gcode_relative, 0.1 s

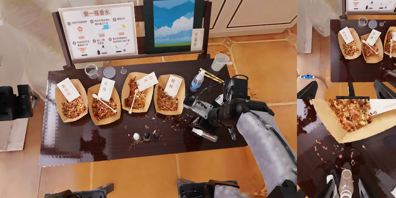R 256 -223 50, 20 29 -94, 81 -58 -1, 41. L 271 279 298, 46 1 -89, 3 -100 1, 92. Camera 99 -27 701, 36 -2 -93, -7 -100 0

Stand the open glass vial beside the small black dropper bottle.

T1 G91 G1 X-1.4 Y-0.8 Z-0.2 A-0.2 B0.2 C0.0 S11.3
